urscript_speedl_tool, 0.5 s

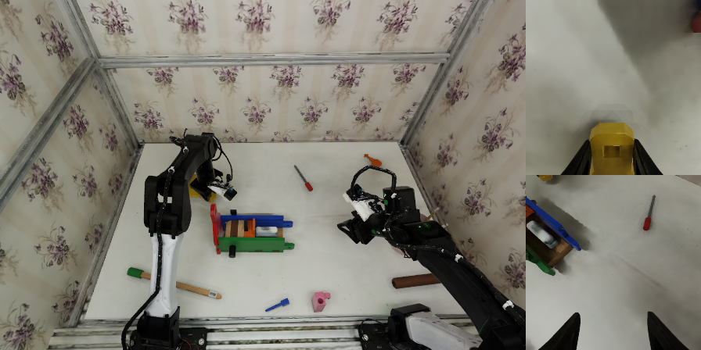R 250 724 433, -46 70 55, 77 1 64, 62. L -188 834 605, 0 100 -2, -53 -2 -85, 37. Camera 875, 0 77 64, 100 0 0

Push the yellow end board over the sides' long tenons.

speedl(in_tool([0.000, 0.000, 0.000, 0.00, 0.00, 0.00]), a=5) # right
rq_move(87) # right
speedl(in_tool([-0.001, -0.001, 0.000, 0.00, 0.00, 0.00]), a=5) # left
rq_move(188) # left
